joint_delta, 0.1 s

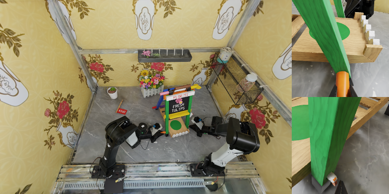R joints -24 96 29 -3 -56 -68, 285 -269 33, 48 71 -51, 83 -56 1, 0. L joints -46 117 29 69 31 6, 233 -44 44, 22 -92 -31, -96 -25 7, 16. Camera -140 64 889, 65 0 -76, -1 -100 -1

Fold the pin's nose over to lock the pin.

R479513523455488469500 L500500500500500500498
